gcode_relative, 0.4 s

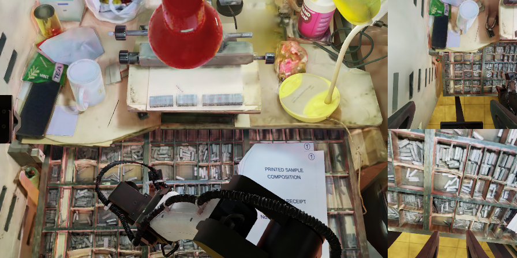R 203 12 -32, 26 0 -97, 16 -99 4, 33. L 273 271 310, 45 0 -89, 0 -100 0, 94. Camera -36 -48 824, 49 -1 -87, -1 -100 0

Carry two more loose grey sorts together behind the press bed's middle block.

T1 G91 G1 X-8.1 Y2.9 Z-57.6 A-1.4 B2.4 C-1.6 S32.8
